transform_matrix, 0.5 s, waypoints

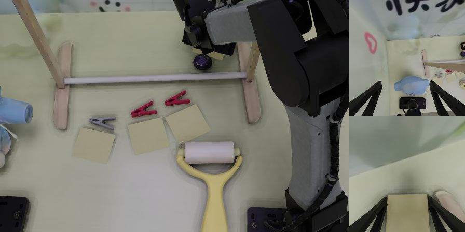R 444 -148 15, 61 -19 -77, -28 -96 2, 79. L 274 351 322, 49 0 -87, -1 -100 -1, 93. Camera -100 -87 703, 43 3 -90, 5 -100 -1
right matrix: 0.745 -0.279 0.606 0.444 -0.207 -0.960 -0.189 -0.148 0.634 0.016 -0.773 0.015; gripper: 0.079
left matrix: 0.871 -0.008 0.492 0.274 -0.009 -1.000 0.001 0.351 0.492 -0.005 -0.871 0.322; gripper: 0.093

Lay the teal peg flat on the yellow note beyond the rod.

right matrix: 0.743 -0.277 0.609 0.443 -0.206 -0.961 -0.186 -0.147 0.637 0.013 -0.771 0.045; gripper: 0.088
left matrix: 0.870 -0.008 0.492 0.274 -0.009 -1.000 0.001 0.351 0.492 -0.005 -0.870 0.322
